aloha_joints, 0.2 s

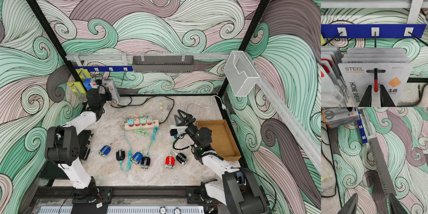R joints 13 70 23 58 -22 -72, 342 -157 278, 79 58 18, 0 -29 96, 46. L joints -1 105 73 23 -2 0, 569 299 259, 99 1 -16, 1 -100 -1, 12. Camera -108 -69 883, 64 1 -77, 0 -100 -1
[-0.026, 1.836, 1.273, 0.409, -0.029, 0.006, 0.13, 0.229, 1.225, 0.409, 1.008, -0.386, -1.264, 0.48]

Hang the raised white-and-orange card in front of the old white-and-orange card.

[-0.026, 1.836, 1.273, 0.409, -0.029, 0.006, 0.42, 0.229, 1.225, 0.409, 1.008, -0.386, -1.264, 0.48]
